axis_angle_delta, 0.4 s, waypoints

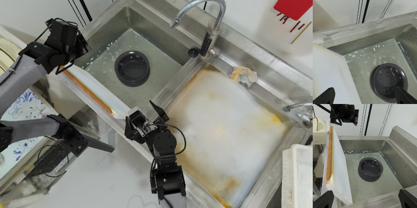R 254 74 321, 34 90 -27, 93 -29 22, 91. L 288 468 270, 41 56 -72, 90 -38 21, 82. Camera 165 -77 901, 24 21 -95, 66 -75 0

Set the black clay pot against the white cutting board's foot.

right position: 0.3 -11.5 -5.7; rotation: -0.37 0.76 -0.53 22.9; gripper: 9.2
left position: 3.8 -7.2 -7.1; rotation: -0.18 0.55 -0.81 30.8; gripper: 7.4
